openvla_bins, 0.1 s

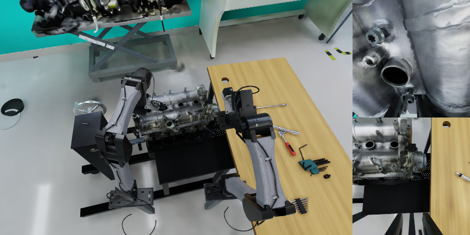R 195 -1 759, -9 -9 99, 98 -17 8, 27. L -171 -33 920, -11 38 92, -9 92 -39, 22. Camera 981, -2 -51 -86

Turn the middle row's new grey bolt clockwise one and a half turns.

128 128 128 128 128 128 75 128 128 128 132 113 93 62
